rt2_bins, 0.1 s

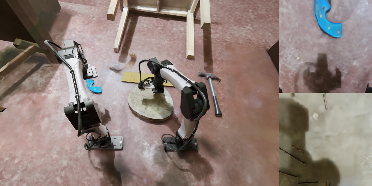R 297 -76 102, 1 1 -100, 100 7 1, 1. L 287 325 243, 21 9 -97, 34 -94 -1, 90. Camera -162 40 915, 48 -1 -88, 2 -100 2

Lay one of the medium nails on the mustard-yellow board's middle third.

0 137 128 128 128 128 113 255 128 128 128 128 128 128 1
